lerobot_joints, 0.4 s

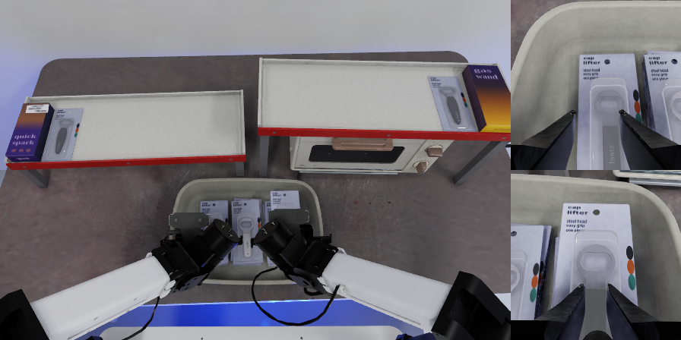R joints 52 89 47 -15 33 41, 290 -85 72, 68 1 -73, 2 -100 0, 18. L joints -49 88 46 -20 -31 -42, 285 105 76, 66 2 -75, 2 -100 -1, 36. Camera 1 -6 873, 48 -1 -88, -1 -100 0
{"right_j1.pos": 52.2, "right_j2.pos": 89.0, "right_j3.pos": 46.9, "right_j4.pos": -15.4, "right_j5.pos": 33.1, "right_j6.pos": 41.0, "right_grip.pos": 20, "left_j1.pos": -49.1, "left_j2.pos": 87.7, "left_j3.pos": 46.4, "left_j4.pos": -20.0, "left_j5.pos": -30.8, "left_j6.pos": -42.4, "left_grip.pos": 41}

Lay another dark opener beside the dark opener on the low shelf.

{"right_j1.pos": 49.1, "right_j2.pos": 81.8, "right_j3.pos": 49.9, "right_j4.pos": -24.7, "right_j5.pos": 30.7, "right_j6.pos": 37.4, "right_grip.pos": 0, "left_j1.pos": -49.1, "left_j2.pos": 87.7, "left_j3.pos": 46.4, "left_j4.pos": -20.0, "left_j5.pos": -30.8, "left_j6.pos": -42.5, "left_grip.pos": 41}
